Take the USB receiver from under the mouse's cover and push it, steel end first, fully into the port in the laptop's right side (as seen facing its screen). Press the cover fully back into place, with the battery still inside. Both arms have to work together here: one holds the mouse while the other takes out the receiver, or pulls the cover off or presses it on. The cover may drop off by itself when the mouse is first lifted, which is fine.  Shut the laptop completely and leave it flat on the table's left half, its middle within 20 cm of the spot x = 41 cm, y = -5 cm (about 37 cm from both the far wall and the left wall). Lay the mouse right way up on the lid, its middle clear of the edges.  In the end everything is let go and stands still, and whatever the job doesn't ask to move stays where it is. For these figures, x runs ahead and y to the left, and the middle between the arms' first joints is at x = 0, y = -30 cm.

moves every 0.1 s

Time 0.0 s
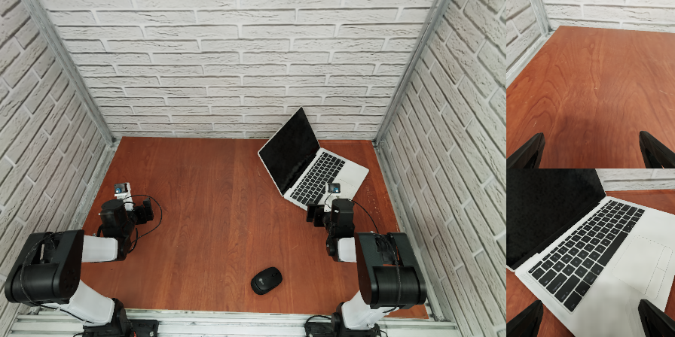C551 R557710382497548588600503501088 L395708385486544588599502515088

R504490489501497500500 L514496504498503498500
R508481479502495499500 L528491508497507496500
R512471470503492499500 L539486512496509494500
R507476477502492499500 L532483512498507494500
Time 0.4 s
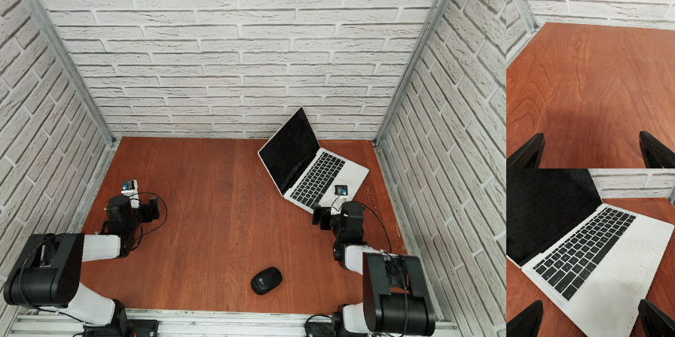C551 R560703377496544590600503503088 L402707387493547588600500509088

R504482475500490499500 L532484511497507493494
R502489470497489499500 L535488509494508493494
R506485463498488498500 L543486511494511492500
R502487471498490499500 L534486509496509493500
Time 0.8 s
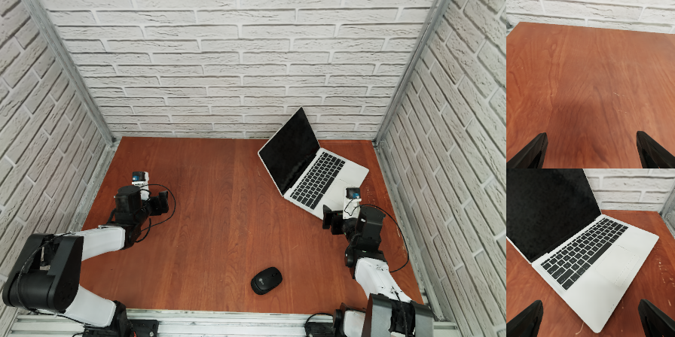C551 R565694369492540591600501509088 L413703390503551586600494500083

R499489471497488499500 L533487508495508493500
R499492468496487500500 L536487508494508493500
R504482465498487500500 L545482511494511492500
R500479474500488499500 L535486509496509493500
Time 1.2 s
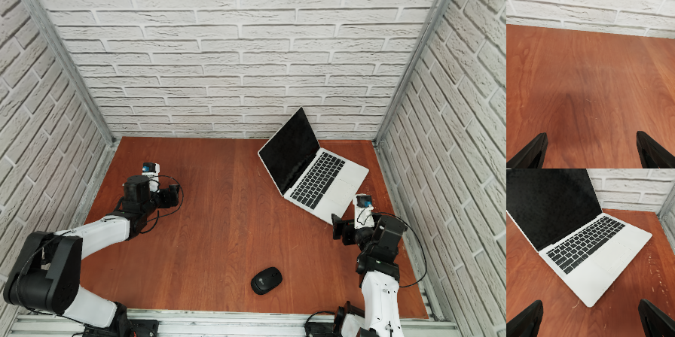C551 R569690360487541590599500514088 L424698394514553583599488491083

R492486486500488500500 L534492507494508493494
R487497493498490501500 L536497506492509493494
R490501496498493501500 L545493510492511492500
R494497499500496500500 L536491508494509494500
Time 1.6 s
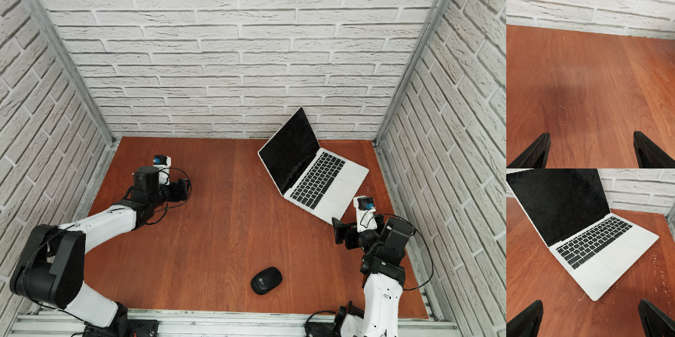C551 R567689357480543588598501522088 L435695397524556579597482483077

R496495501501497500500 L536491507494509493500
R497494501 L537492507493509493500
R498494501 L545490510492511492500
R498494501 L536492507494509494500
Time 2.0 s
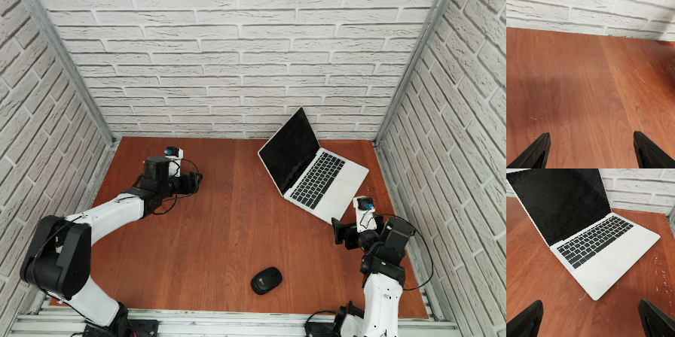C551 R567689357480543588598501522088 L446692400535558574594475476077

R498494501 L536492506493509494493
R498494501 L538492505492510494493
R498494501 L545489509492511492500
R498494501 L537491505494510493500
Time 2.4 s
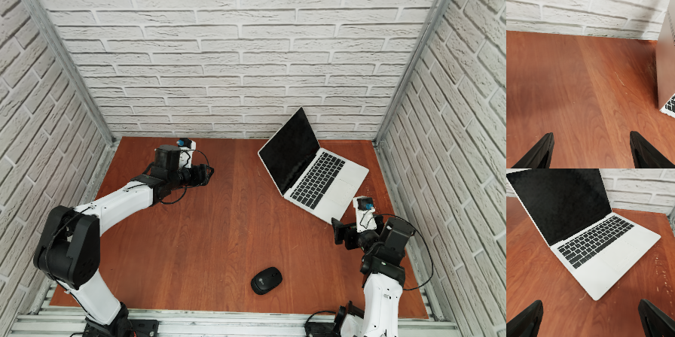C551 R567689357479543588597501522088 L457688403544559567590468469071

R498494502 L536493503493510493500
R499494502 L538493504492510494500
R499494502 L546489508492512493500
R499496501 L538491504494510494500
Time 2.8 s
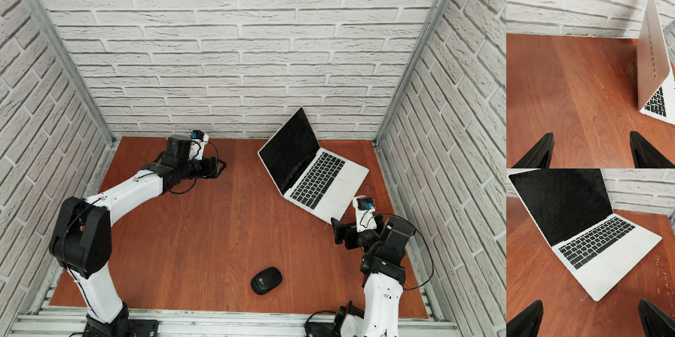C551 R567688357479543588597501523088 L468685407554559560584461462071

R500496501 L537492502493510494494
R500496501 L538493502492510494494
R500496501 L543490506492511493500
R500496501 L536493503493510494500
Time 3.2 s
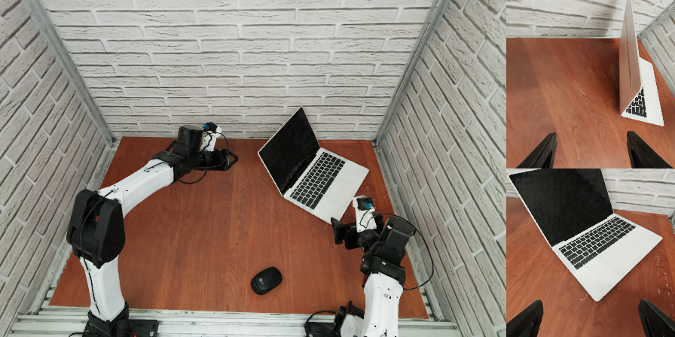C551 R566688357478543588597501524088 L479682410562558552578455457065

R500496501 L531495500493509495500
R500496501 L527497499493508495500
R500496501 L526496500494507495500
R500496501 L524497499495507496500
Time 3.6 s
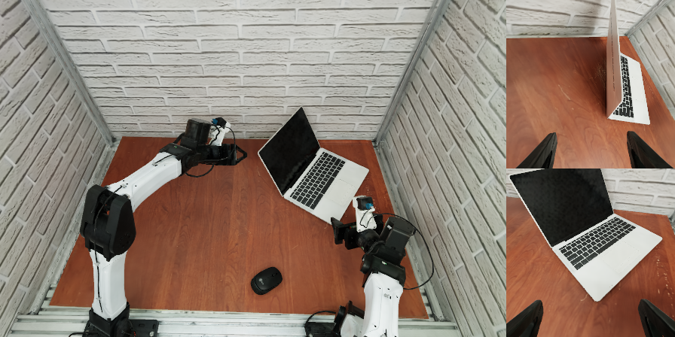C551 R566688357478542588597501524088 L486680412568557546574450455065

R500497501 L521498498495506497500
L518498498496506497500
L516499498496505497500
L515499498496505498500
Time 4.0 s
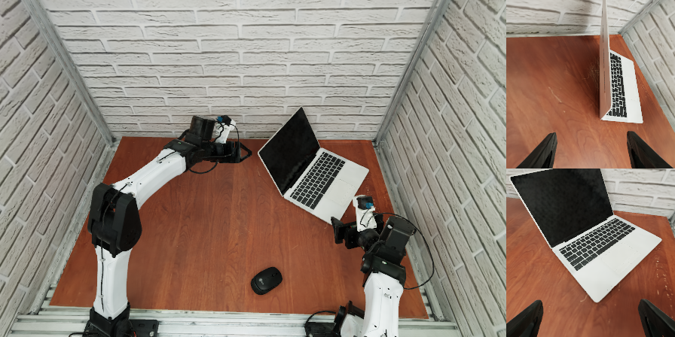C551 R566688357478542588597501524088 L490679412571557542571447453065

L516499498496504498500
L516499498497505498500
L513500497497504498500
L510501497497503498500
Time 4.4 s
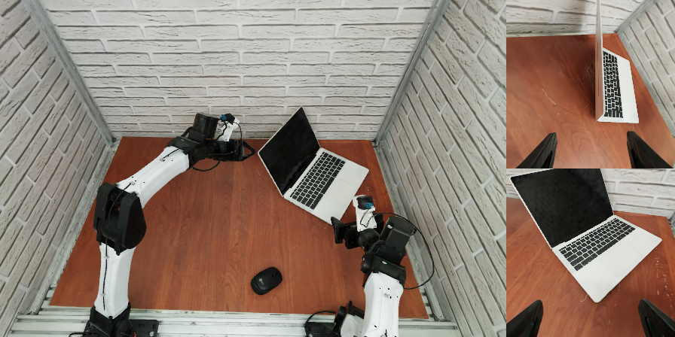C551 R566688357478542588597501524088 L492678413572557540569446452065

L507502497498502499500
L507501498498502499500
L507501498
L507501498
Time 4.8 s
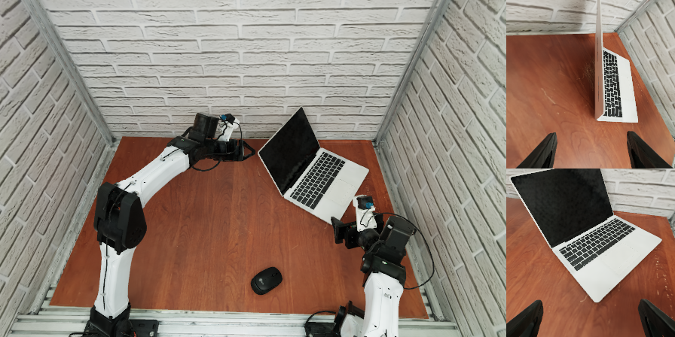C551 R566688357478542588597501524088 L492678413572557540569445453065

L507501498
L507501498
L507501498
L507501498
L507501498
L506501498
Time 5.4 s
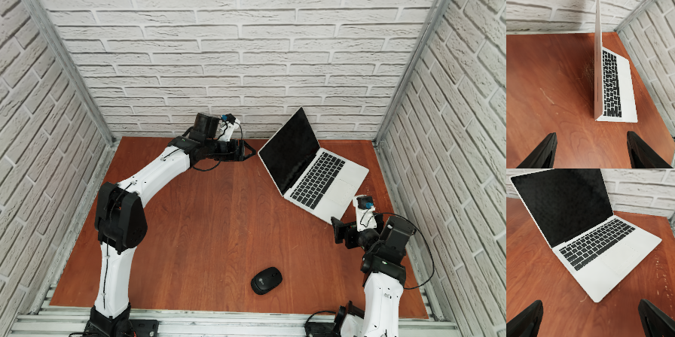C551 R566688357478542588597501524088 L493678412572557539569445453065

L505500498
L504500498
L504500499
L504500499
L504500499
L504500499
L504500499
L504500499
L504500499
L504500499
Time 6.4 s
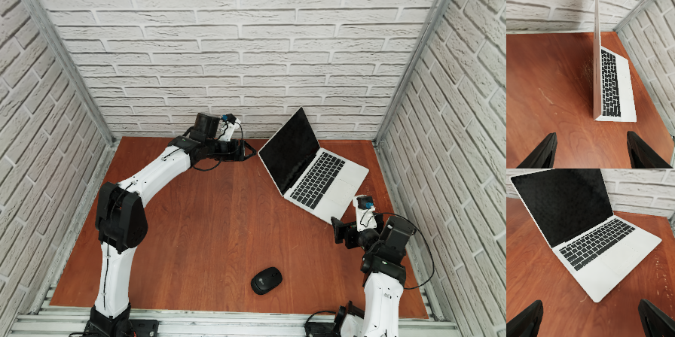C551 R566687357478542588597501524088 L493678412573557538568444452065

L503500498
L502500499
hold
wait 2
L509508505500500500493
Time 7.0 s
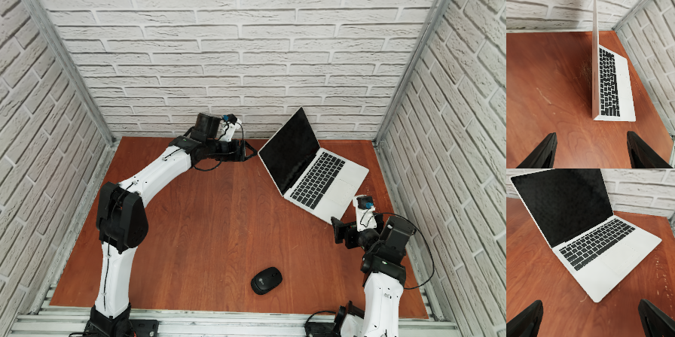C551 R566687357478542588597501524088 L494678412573557538568444452064

L519515510500500500493
L525521513500500500492
L524522514500499500495
L518516513
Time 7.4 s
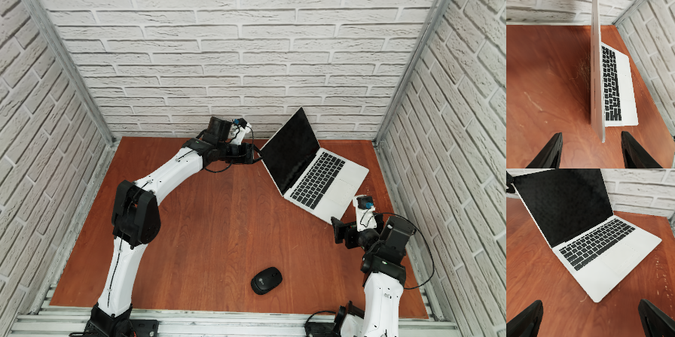C551 R566687357478542588597501524088 L502686414574558534567443452055

L513508514502498499490
L510502514503498499491
L508501512503498499495
L505502509503498500500
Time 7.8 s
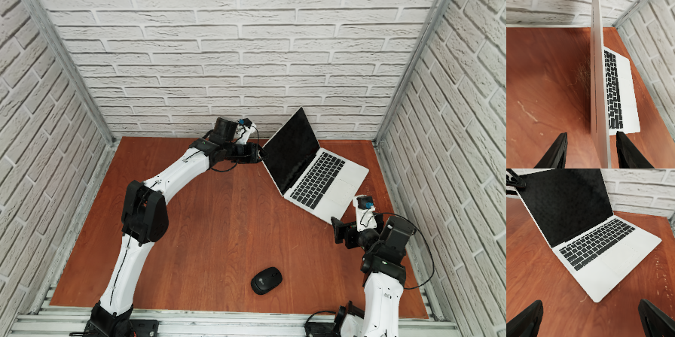C551 R566687357478542588597501524088 L506688417575557535566442452046

L505504507502498501490
L505503508502498501490
L506503508502498501495
L505506507
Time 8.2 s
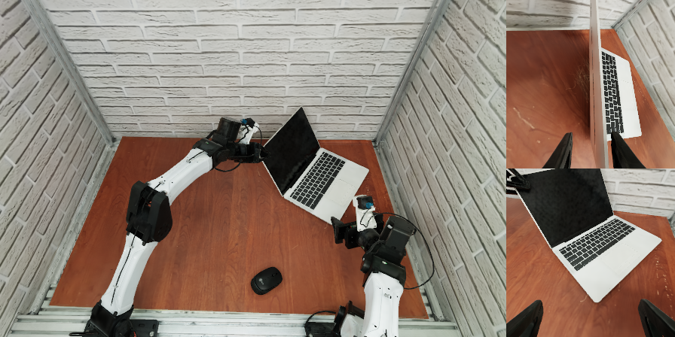C551 R566687357478542588597500524088 L508688419575556536566443451036

L503507505
L500506504500498501464
L498505503500498501465
L497503503500498501486
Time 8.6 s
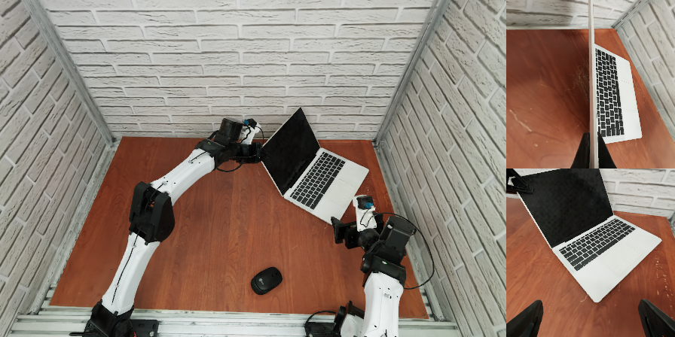C551 R566687357478542588597500524088 L509690419575556535566442452004

L497503503
L497503503
L497503503
L497503503
L497503503
L497503503
L497502503
L497502503
L498502502
L498502502
L498502502
L498502502
L498502502
L498502502
L498502502
L498502502
L498502502
L498502502
L498502502
L498502502
L498502502
L498502502
L498502502
L498502502
L499502502
L499502501
L499502501
L498502502
L493494498504501506497
L488486495508503510497
L483479492511505515497
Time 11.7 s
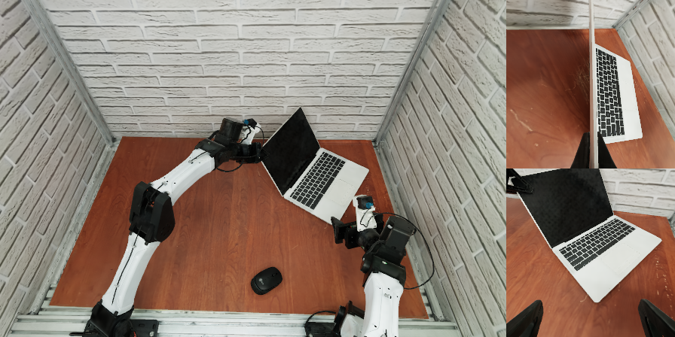C551 R566687357478542588597500524088 L510689419574556536566443451005

L477472489515507519497
L472468484518510522497
L467465482520512524497
L465466481521514524497
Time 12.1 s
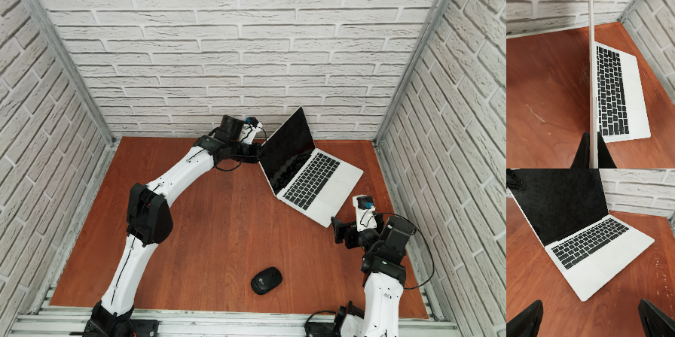C551 R566687357478542588597500524088 L506686416567563538571458444005

L467467481522515523497
L468470480522516521497
L469471480523518520497
L469473480523519520497
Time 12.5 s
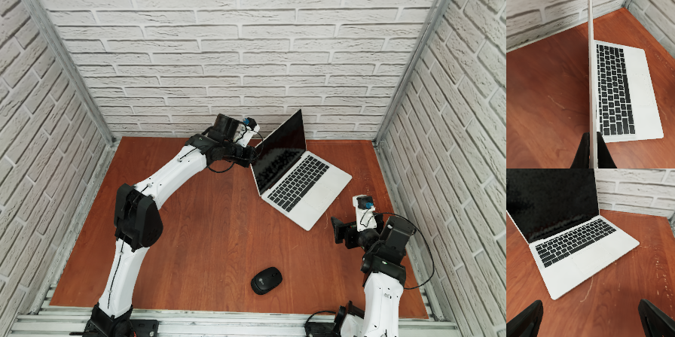C551 R566687357478542588597500524088 L499682411560568541571476434005

L469475480524520519497
L469477480525520518497
L468479480525520518497
L466482482525520518497
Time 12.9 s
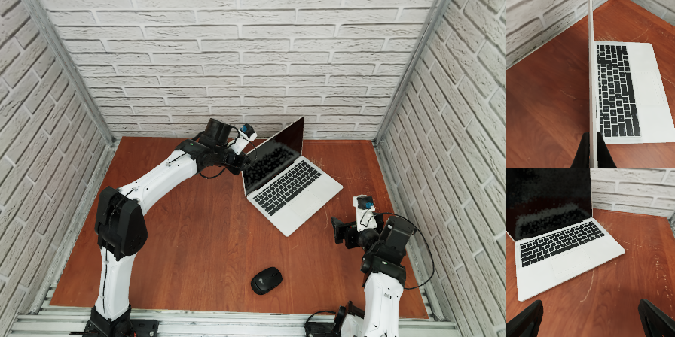C551 R566687357478542588597500524088 L493681405558569544564496423005

L465484484525520517497
L463486484525520516497
L460488485525519516497
L458489486525519515497
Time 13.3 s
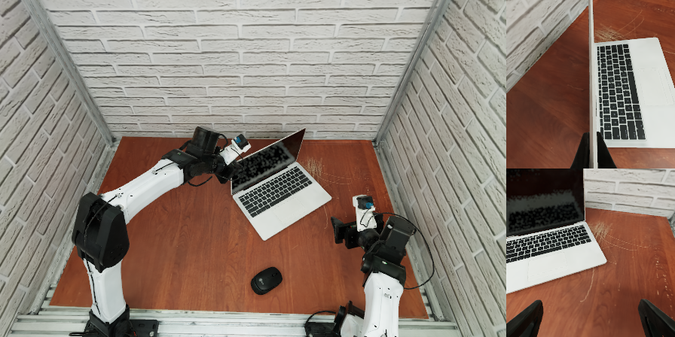C551 R566687357478542588597500524088 L485680400558567547551515415005

L457492487525518515497
L456494488525518514497
L455495489525518514497
L453497490525518513497
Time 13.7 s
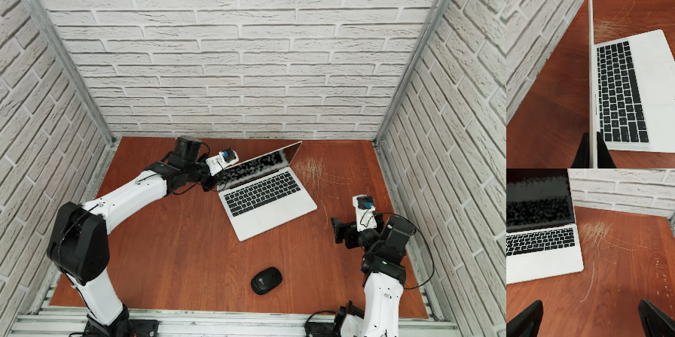C551 R566687357478542588597500524088 L476682395561563549537532413005

L451499491526517513497
L450500493526517511497
L449502495526516511497
L447504497526516510497
